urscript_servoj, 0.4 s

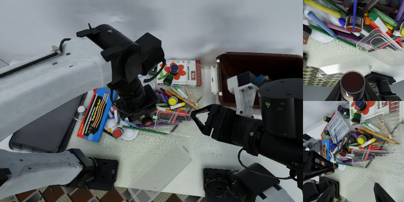R joints 31 37 43 -55 -13 45, 156 -103 192, 43 52 -74, -3 -81 -59, 61. L joints -37 88 68 -75 18 -67, 162 52 135, -24 -20 -95, 51 -86 5, 33. Camera 50 2 557, 36 8 -93, 8 -100 -5
servoj([0.5332, 0.6510, 0.7448, -0.9578, -0.2275, 0.7910]) # right
rq_move(91) # right
servoj([-0.6493, 1.5303, 1.1852, -1.3053, 0.3152, -1.1712]) # left
rq_move(167) # left

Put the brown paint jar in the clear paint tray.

servoj([0.8452, 0.6479, 0.6042, -0.5320, -0.0947, 1.4240]) # right
rq_move(93) # right
servoj([-0.4361, 1.6188, 1.1737, -1.2932, 0.8303, -1.3186]) # left
rq_move(184) # left
